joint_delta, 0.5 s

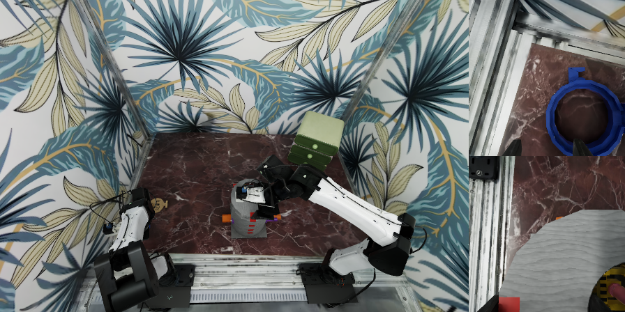R joints 51 85 86 -67 -18 -38, 177 -14 242, -1 50 -87, 100 3 1, 67. L joints 23 69 35 -50 -30 -81, 138 450 64, -13 48 -87, 97 25 0, 40. Camera -99 68 890, 61 -2 -79, -1 -100 2

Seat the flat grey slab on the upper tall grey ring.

R496492458530500498460 L500500500499500500501
